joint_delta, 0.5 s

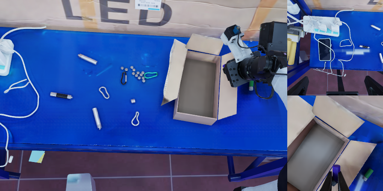R joints -7 92 68 -41 -14 -28, 378 -313 115, 42 19 -89, 41 -91 0, 12. L joints 12 77 97 -84 5 11, 274 353 296, 44 0 -90, 0 -100 0, 95. Camera 0 -1 853, 37 -9 -92, -3 -100 8

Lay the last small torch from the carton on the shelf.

R376426449462485460488
